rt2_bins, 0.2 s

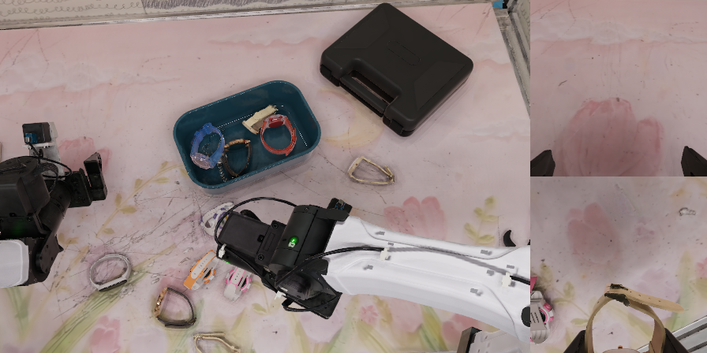R 140 -81 91, 11 -8 -99, -53 -85 1, 47. L 380 304 61, 86 2 -52, 3 -100 1, 89. Camera -20 -24 813, 42 -1 -91, -6 -100 -2

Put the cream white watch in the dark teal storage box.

0 128 128 128 128 128 128 131 128 128 128 128 128 128 0
